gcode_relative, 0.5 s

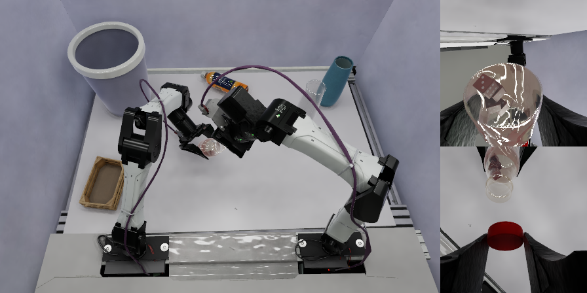R 240 -2 254, 38 39 -84, 84 -52 15, 40. L 297 68 109, -51 -60 -62, 73 -68 6, 60. Camera -171 49 956, 50 -1 -87, -2 -100 0

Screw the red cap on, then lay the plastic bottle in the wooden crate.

T1 G91 G1 X8.5 Y18.7 Z-20.7 A-0.5 B0.1 C-0.2 S33.6
T2 G91 G1 X0.0 Y0.0 Z0.0 A0.0 B0.0 C0.0 S56.5
